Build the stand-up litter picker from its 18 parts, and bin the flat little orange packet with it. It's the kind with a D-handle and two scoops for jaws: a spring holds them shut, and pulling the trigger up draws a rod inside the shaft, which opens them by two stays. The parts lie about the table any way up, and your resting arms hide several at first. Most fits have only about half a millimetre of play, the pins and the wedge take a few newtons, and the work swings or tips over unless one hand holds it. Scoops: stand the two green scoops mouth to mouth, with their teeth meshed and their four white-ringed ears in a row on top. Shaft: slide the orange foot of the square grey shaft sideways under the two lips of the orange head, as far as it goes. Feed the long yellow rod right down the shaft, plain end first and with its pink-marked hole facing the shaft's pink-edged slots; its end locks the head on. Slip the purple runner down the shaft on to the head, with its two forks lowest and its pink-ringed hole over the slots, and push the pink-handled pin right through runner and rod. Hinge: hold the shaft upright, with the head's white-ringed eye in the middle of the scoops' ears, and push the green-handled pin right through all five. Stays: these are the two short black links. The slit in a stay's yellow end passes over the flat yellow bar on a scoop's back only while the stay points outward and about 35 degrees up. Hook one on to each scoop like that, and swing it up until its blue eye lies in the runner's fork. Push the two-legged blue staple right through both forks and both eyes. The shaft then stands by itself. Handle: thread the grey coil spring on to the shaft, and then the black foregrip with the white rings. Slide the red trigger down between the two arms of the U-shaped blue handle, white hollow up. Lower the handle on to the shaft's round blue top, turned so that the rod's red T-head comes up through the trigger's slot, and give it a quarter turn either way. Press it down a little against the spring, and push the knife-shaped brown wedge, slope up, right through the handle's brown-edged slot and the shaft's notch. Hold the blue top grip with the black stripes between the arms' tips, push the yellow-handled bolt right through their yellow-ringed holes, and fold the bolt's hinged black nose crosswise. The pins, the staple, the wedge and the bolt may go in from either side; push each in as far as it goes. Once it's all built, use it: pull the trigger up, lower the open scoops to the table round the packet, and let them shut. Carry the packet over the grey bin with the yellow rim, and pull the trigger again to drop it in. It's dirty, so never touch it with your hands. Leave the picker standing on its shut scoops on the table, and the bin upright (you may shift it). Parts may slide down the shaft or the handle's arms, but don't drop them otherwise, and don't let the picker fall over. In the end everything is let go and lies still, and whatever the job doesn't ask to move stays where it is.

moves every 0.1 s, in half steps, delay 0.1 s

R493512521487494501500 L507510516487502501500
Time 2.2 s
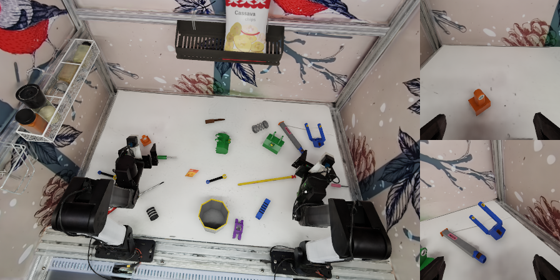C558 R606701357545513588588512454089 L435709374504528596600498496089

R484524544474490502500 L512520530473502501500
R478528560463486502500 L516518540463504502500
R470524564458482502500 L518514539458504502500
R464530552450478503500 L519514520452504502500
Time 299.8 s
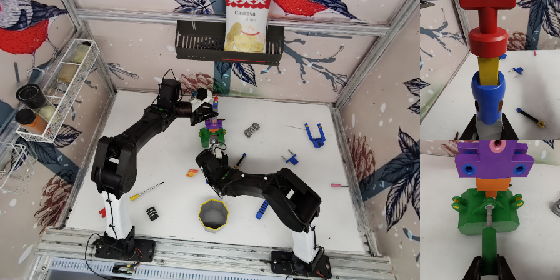C558 R508716373497551586600497505015 L509676392596526513510510401018

R510490519494502508490 L518520441465518498490
R510490519493502507490 L520520440462520498490
R510488519493502507490 L521522438460520499490
R510488519493502507490 L521522438459520498490
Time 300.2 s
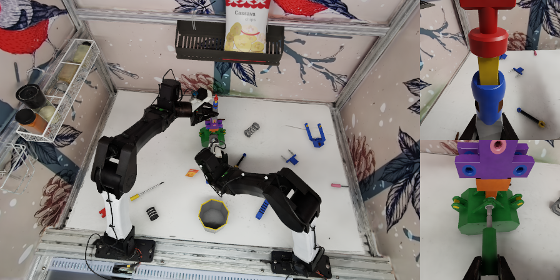C558 R508716373498552585600496504015 L509676393596526513510510401018

R510490519494502508490 L521522435459520498490
R511490520496502510490 L521522435459520498490
R511492517498502510490 L520522437459520498490
R511492517501502510490 L517522437459520498490
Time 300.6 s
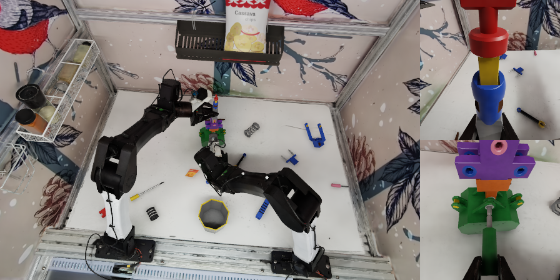C558 R508716373498553585600496505015 L509676392596526513510510401018

R511494517504502510490 L515522438459520498490
R511496517507502510490 L514522437459520498490
R511496517510502510490 L514522437459520498490
R511496517511502509490 L514522437459520498490
R511496517511502509490 L517522437459520498490
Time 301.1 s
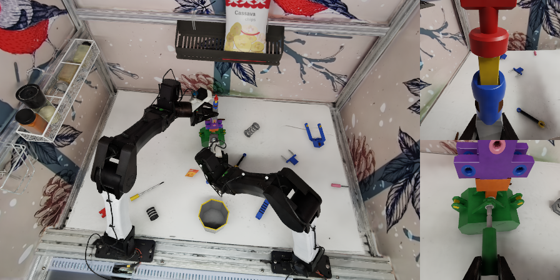C558 R508716373497552586600498505015 L509676392596526513510510401018

R511496517511502506490 L520522437459520498490
R508496517511502506490 L520522437459520498490
R508496517511504506490 L522522437459520498490
R508496517511504506490 L522522437459520498490
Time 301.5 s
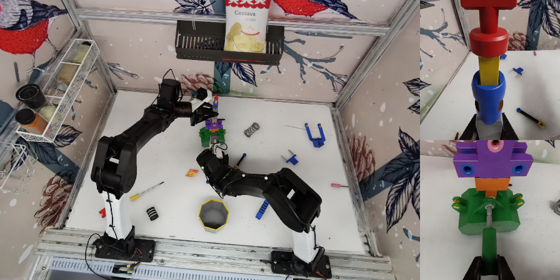C558 R508717373496550587600499505015 L509676392596526512510510401018

R508494517510504504490 L522522437459520498490
R508494517507504504490 L520522437459520498490
R508494517506504506490 L518522438459520498490
R508492517504504504490 L518522438459520498490
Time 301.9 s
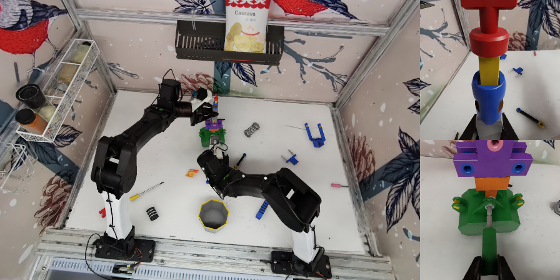C558 R508717373496549587600499506015 L509676392596526512510510401018

R508492517501504504490 L517522437459520498490
R508490517499504504490 L518522438460520499490
R508488517496504504490 L518522438459520498490
R508488517497504506490 L518522438459520498490
R508490517499504504490 L518522438459520498490
R510490516500504506490 L518522438459520498490
R510490516500504506490 L518522438459520498490
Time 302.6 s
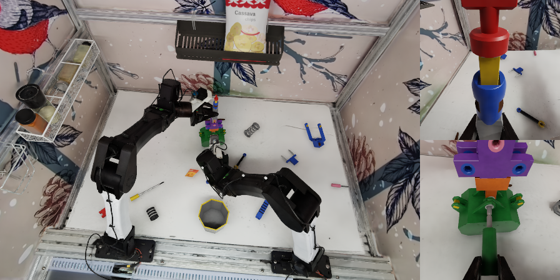C558 R508717374497550587600498505015 L509676392596526512510510401018

R508490517500504506490 L518522438459520498490
R510490516500504506490 L518522438459520498490
R510490516500504506490 L518522438459520498490
R510490516500504506490 L518522438459520498490
R511490517500504506490 L518522438459520498490
R511490517500504506490 L518522438459520498490
R510490516500504506490 L518522438459520498490
R510490516500504506490 L518522438459520498490
R508490517500504506490 L518522438459520498490
R500500500500500500490 L500500500500500500490
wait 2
L501502496
R503494509497502503490 L508510473486506500490
R507490513494502506490 L515516455479510498490
R507488516491504505490 L517522442473514498490
R510486519493504507490 L521524433469516499490
R510484519490504507490 L521524433460520499490
R510484519490502507490 L521524433453522500490
